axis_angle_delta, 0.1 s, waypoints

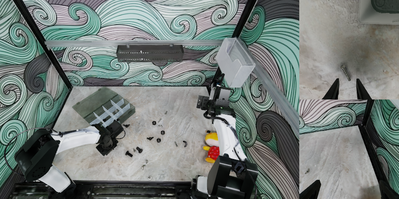R 400 -400 245, 76 -15 -64, -20 -98 0, 92. L 219 161 29, 12 12 -99, 76 -64 2, 27. Camera -109 -85 866, 64 1 -76, 1 -100 -1

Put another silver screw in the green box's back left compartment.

right position: -0.1 0.0 0.0; rotation: -0.23 -0.93 0.28 0.5
left position: 0.0 0.5 -1.5; rotation: 0.37 0.36 0.86 1.6; gripper: 2.6
